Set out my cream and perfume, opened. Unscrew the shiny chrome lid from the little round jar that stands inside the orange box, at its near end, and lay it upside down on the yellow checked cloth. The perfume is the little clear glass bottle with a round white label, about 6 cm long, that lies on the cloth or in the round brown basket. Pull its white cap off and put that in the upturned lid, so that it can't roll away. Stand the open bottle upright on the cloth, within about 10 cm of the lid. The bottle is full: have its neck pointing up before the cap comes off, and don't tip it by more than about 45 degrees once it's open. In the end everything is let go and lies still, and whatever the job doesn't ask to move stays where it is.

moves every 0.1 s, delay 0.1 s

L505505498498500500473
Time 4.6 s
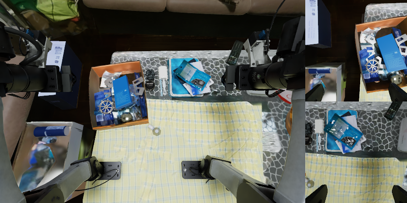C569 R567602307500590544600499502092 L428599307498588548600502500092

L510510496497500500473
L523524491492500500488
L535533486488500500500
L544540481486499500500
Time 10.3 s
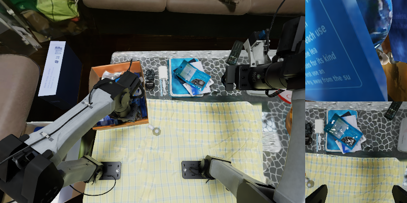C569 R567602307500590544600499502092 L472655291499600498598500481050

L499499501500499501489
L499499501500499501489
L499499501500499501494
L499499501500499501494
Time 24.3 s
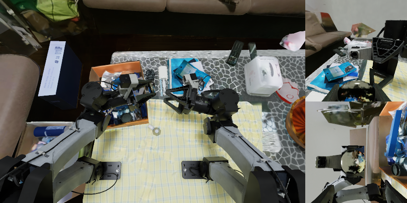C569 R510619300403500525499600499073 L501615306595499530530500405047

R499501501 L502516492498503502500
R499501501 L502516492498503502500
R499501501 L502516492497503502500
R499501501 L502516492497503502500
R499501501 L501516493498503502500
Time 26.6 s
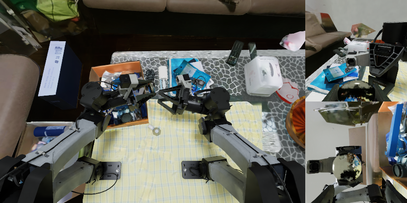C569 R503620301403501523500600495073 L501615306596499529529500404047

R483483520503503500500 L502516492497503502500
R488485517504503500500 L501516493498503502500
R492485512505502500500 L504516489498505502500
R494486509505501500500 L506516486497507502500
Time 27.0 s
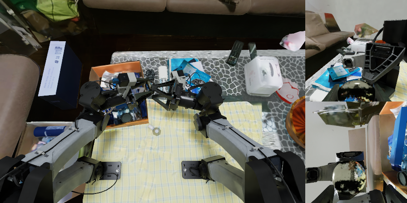C569 R499620304403502524500600494073 L499615309594499534534500406047

R495486507505501500500 L508516484497508502500
R495486507505500501500 L508516483498509502500
R496486506505500501500 L508516483497509502500
R496486506505500501500 L508516482497509502500
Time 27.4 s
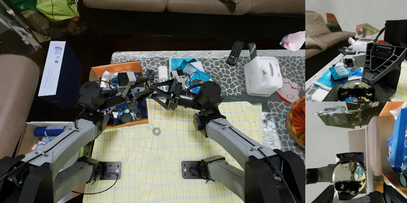C569 R499620305403502525500600494073 L499614309594499535535500406047

R496487506505500501500 L508516482498509502500
R496486506505500501500 L508516482497509502500
R496487505504500500495 L508516482497509502500
R496487505504500500495 L508516482497509502500
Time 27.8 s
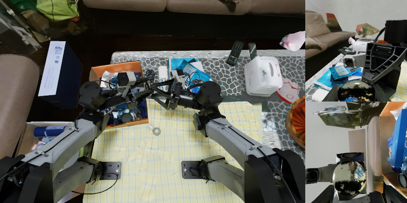C569 R499620305403502525500600494070 L499615309594499535535500406047

R496487505504500500493 L508516482498509502500
R496487505505500501493 L509515482498510502500
R496487505505500501493 L509514482498510502500
R497489504504500500493 L509514482499510502500
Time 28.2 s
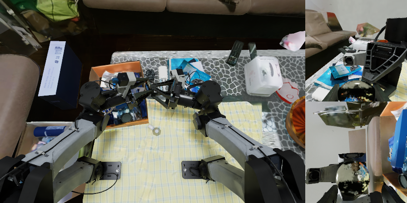C569 R498619305403501525500600495062 L499615309593499536536500407047

R497490504503500500493 L509513482499510502500
R497490504503500500493 L509513482499510502500
R497491504503500500493 L509512482499510502500
R497491504503500500493 L509511481499510501500
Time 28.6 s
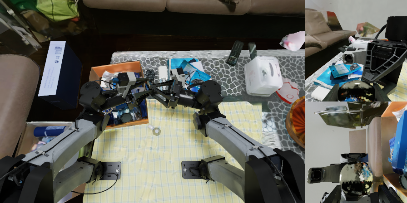C569 R498618306403501526500600496052 L499616309593500536536499407047

R497492503503500500493 L509511482500510501500
R497492503502500500493 L509510482500510501500
R497492503502500500493 L509509482500510501500
R497492503502500500493 L509508481501510501500
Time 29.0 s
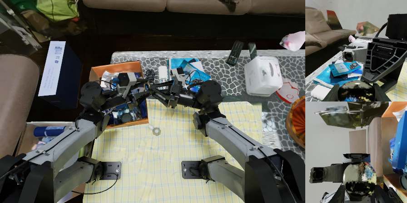C569 R498618306403501526500600496042 L499617309593501536536498407047

R497493503502500500493 L509508481501510501500
R497493503502500500495 L509508481501510501500
R497493503502500500495 L509508481501510501500
R497493503502500500506 L509508482501510501500
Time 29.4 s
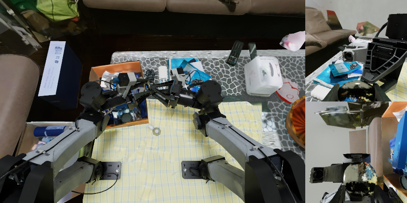C569 R498618306403501526500600496041 L499617309593501536536498407047

R497493503 L509508481501510501500
R497493503 L509508481501510501500
R497493503 L509508481501510501500
R497493503 L509508481501510501500
R497493503 L509508481501510501500
R497493503 L509508481501510501500
R497493503 L509508481501510501500
R497495503502499500523 L509508481501510501500
R496497502502500500523 L509508481501510501500
R496499502502500500513 L509510481500510501500
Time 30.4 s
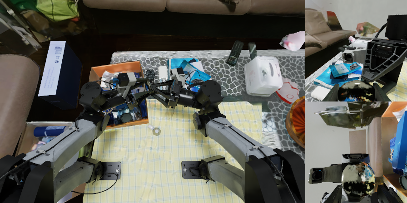C569 R498618306403501525500600496057 L499616308594500534534499406047

R498499503 L505510488499506501500
R500500503 L502509495498503501500
L501508498
L500508499
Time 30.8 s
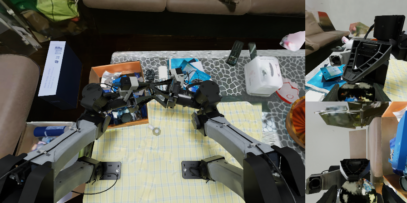C569 R497619306403501525500600497064 L501617305596500527527500404047

L500508500
L500508501
L500508501
L500508501
L500508501
L500508501
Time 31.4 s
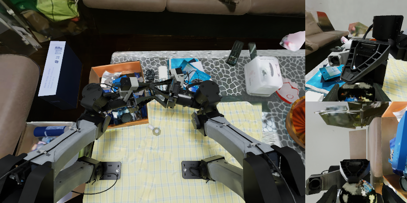C569 R497619306403501525500600497064 L501617304596500526526500404047

L500508501
L500507501
L500505501
L500503501
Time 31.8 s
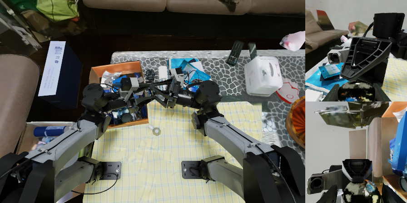C569 R497619306403501525500600497064 L501618304596501526526499404047

L500502501
L500502501
L500502501
hold
L500502501
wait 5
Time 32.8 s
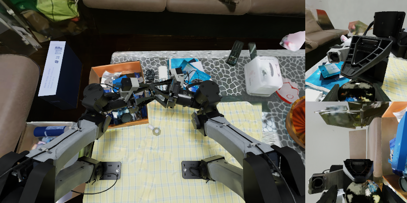C569 R497619306403501525500600497064 L501619304596501526526498404047

hold
R500500499501500500495
R500501498501500500495
R500503497500500500493
R500505496499500500493
R500504496499500500493
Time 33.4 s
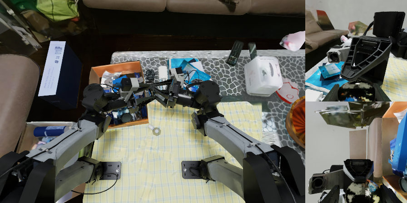C569 R497619306403500526500600498056 L501618304596501526526499404047

R500503496500500500493
R500502496500499500493
R500501496500499500493
R500500496500499500493
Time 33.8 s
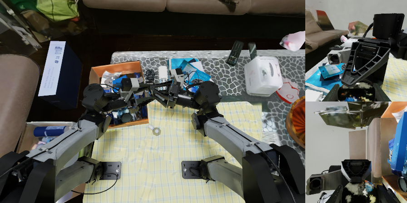C569 R497620306403501526500600497047 L501618304597500526526499403047

R500500496500499500495
R500500496500499500495
R500500496501499500506
R500500496 L499501500500499500538
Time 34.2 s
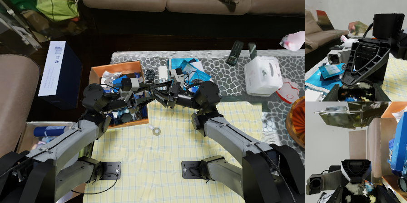C569 R497620306403501526500600497047 L501618304597500526526499403047

R500500496 L499501500500499500538
R500500496 L500499500501500500521
R500501496 L500497501
R500500496 L500497501
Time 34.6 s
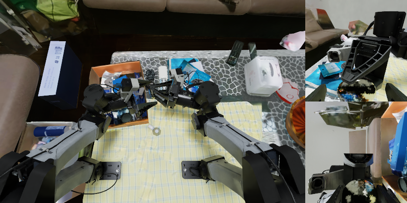C569 R497620306403501526500600498047 L501619304596501527527498404084

R500501496 L500496501
R500500496 L500496501
R500500496 L500496500
R507501498 L494496499
R513501500 L489496497
R526505500501502498500 L480496494
R536509500501505495500 L473493491
R539517494504512490500 L476490489504502499500
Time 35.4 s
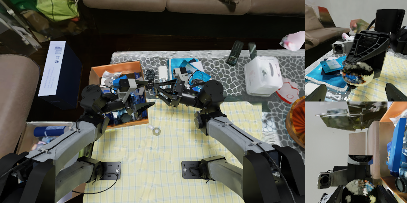C569 R503620308405502530501600497047 L497621304596502529529496404084

R536522488509518485500 L483491488503503499500
R534525487513519478500 L491493490503504500500
R535526494514520472500 L495494493503503500500
R537527498514518467500 L497493495504503500500
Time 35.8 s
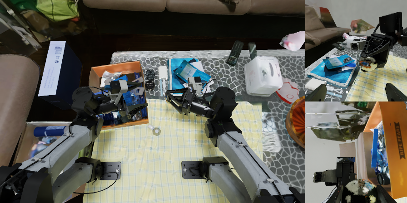C569 R514628304412517545516599494047 L493620303596502529529496404084

R537527499514517465500 L497492496504502499500
R537525501513513462500 L497492496504502499500
R537522502511511461500 L497492497503502499500
R538520503508507460500 L497493497503501499500
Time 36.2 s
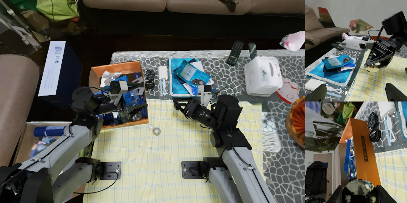C569 R525641300433546558551585492047 L493620302596502528528496404084

R538513505507504459500 L497492497503501499500
R537512505505501459500 L497493498503501499500
R536513504503499459500 L497492498503501499500
R535514502500496460500 L497492498503501499500
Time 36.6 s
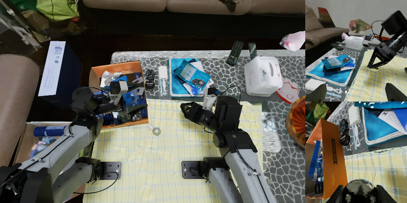C569 R535646299454565560577563491047 L493620302596502527528496404084

R534515500497494461500 L497493498503501499500
R532515500495492461500 L497493498503501499500
R531514499494491462500 L497493498
R528517500495492467500 L497493498
